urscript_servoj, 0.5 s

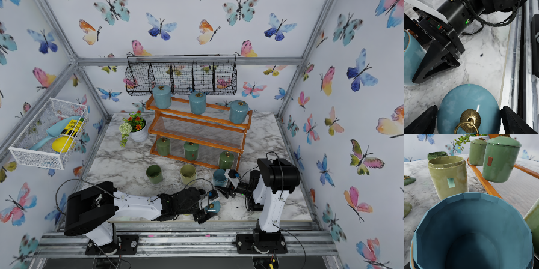R joints 0 114 11 74 -60 -25, 267 -154 32, 44 86 -24, 89 -46 -2, 75. L joints -71 97 42 17 2 2, 137 -103 63, 22 -75 -62, -96 -28 0, 73. Camera -122 -59 872, 63 -1 -78, -1 -100 0
servoj([0.0071, 1.9940, 0.1906, 1.2840, -1.0424, -0.4335]) # right
rq_move(41) # right
servoj([-1.2416, 1.7013, 0.7337, 0.3002, 0.0357, 0.0288]) # left
rq_move(46) # left

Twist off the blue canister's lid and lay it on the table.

servoj([0.0072, 2.0021, 0.1615, 1.3365, -1.0314, -0.4240]) # right
rq_move(160) # right
servoj([-1.2326, 1.7253, 0.7605, 0.3205, 0.0764, 0.0526]) # left
rq_move(163) # left
